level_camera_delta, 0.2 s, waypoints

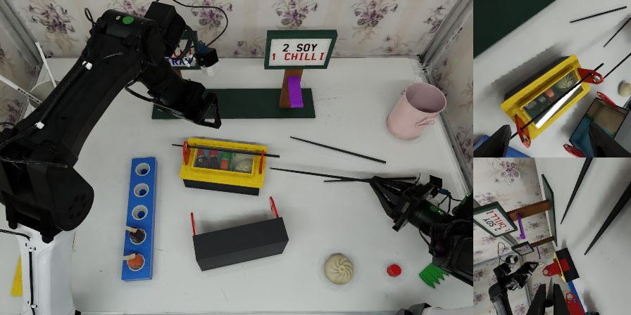R 298 635 293, -62 22 76, -7 94 -33, 6. L -74 549 403, 47 88 -1, 72 -39 -57, 80. Camera 717, 0 87 49, 100 0 0

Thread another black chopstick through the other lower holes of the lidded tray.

R498493499503507497494 L500500500500500500501
